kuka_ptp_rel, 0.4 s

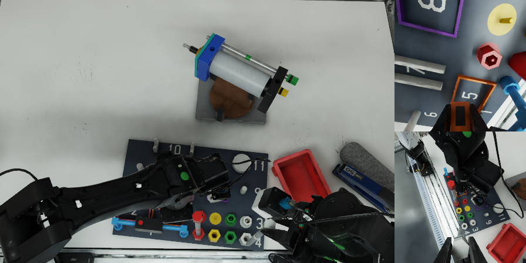R joints 62 46 78 -81 -5 0, 63 -148 313, 25 63 -74, 90 -43 -6, 18. L joints -63 106 72 -59 -2 18, 146 21 52, 2 5 -100, -99 -15 -3, 20. Camera -23 -23 990, 34 0 -94, 1 -100 1

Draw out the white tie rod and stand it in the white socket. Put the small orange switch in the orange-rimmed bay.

R: PTP_REL {A1 -0.75, A2 -1.19, A3 -3.88, A4 1.42, A5 -1.28, A6 -2.99}
R: GRIP(0.5)
L: PTP_REL {A1 0.09, A2 0.14, A3 0.04, A4 0.02, A5 0.11, A6 0.23}
L: GRIP(0.0)
